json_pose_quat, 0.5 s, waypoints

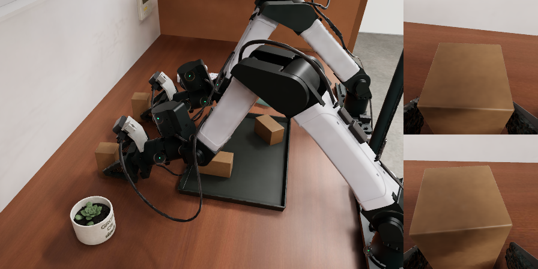R 579 -127 29, 93 1 -37, 1 -100 1, 61. L 579 120 36, 93 13 -34, 14 -99 -1, 62. Camera 242 695 571, 17 -79 -58, -98 -21 0
{"right": {"position": [0.579, -0.127, 0.029], "rotation": [0.001, 0.827, 0.009, 0.562], "gripper": 0.061}, "left": {"position": [0.579, 0.120, 0.036], "rotation": [0.043, -0.816, -0.056, -0.573], "gripper": 0.062}}

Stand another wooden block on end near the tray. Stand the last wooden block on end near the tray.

{"right": {"position": [0.519, -0.122, 0.109], "rotation": [0.016, 0.876, -0.042, 0.480], "gripper": 0.070}, "left": {"position": [0.535, 0.113, 0.101], "rotation": [0.028, -0.870, -0.056, -0.490], "gripper": 0.070}}
